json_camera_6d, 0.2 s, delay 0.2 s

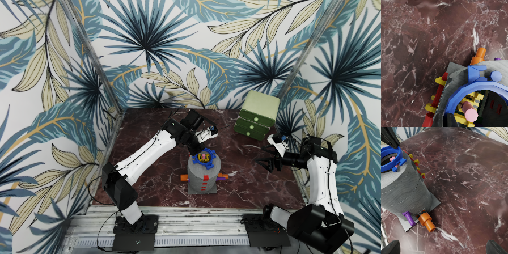R 320 124 718, -75 -5 66, 59 -50 63, 83. L 49 97 748, 44 39 81, 38 74 -56, 3. Camera 890, 2 -61 -79
{"right": {"position": [0.320, 0.124, 0.718], "rotation": [-0.300, -0.863, -0.406, 0.592, -0.502, 0.631], "gripper": 0.083}, "left": {"position": [0.049, 0.097, 0.748], "rotation": [0.813, -0.553, -0.181, 0.377, 0.737, -0.561], "gripper": 0.003}}

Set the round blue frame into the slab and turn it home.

{"right": {"position": [0.320, 0.124, 0.717], "rotation": [-0.300, -0.862, -0.407, 0.591, -0.503, 0.630], "gripper": 0.084}, "left": {"position": [0.049, 0.104, 0.757], "rotation": [0.812, -0.557, -0.177, 0.382, 0.735, -0.560], "gripper": 0.000}}
